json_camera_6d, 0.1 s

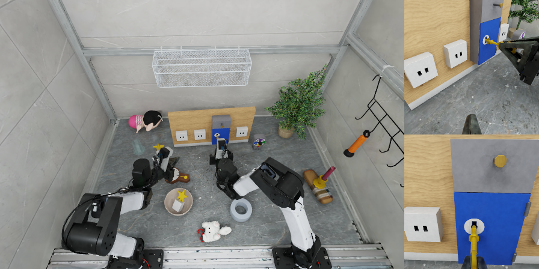R 76 47 949, -8 -76 64, 100 -7 4, 4. L -108 107 878, 64 -45 63, 76 50 -42, 0. Camera 879, -1 -65 -76
{"right": {"position": [0.076, 0.047, 0.949], "rotation": [-0.010, -0.643, -0.766, 0.997, -0.068, 0.044], "gripper": 0.004}, "left": {"position": [-0.108, 0.107, 0.878], "rotation": [0.127, -0.744, -0.657, 0.760, 0.498, -0.418], "gripper": 0.000}}

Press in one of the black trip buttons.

{"right": {"position": [0.077, 0.042, 0.952], "rotation": [-0.008, -0.643, -0.766, 0.997, -0.067, 0.045], "gripper": 0.000}, "left": {"position": [-0.108, 0.108, 0.878], "rotation": [0.127, -0.744, -0.656, 0.760, 0.498, -0.418], "gripper": 0.000}}
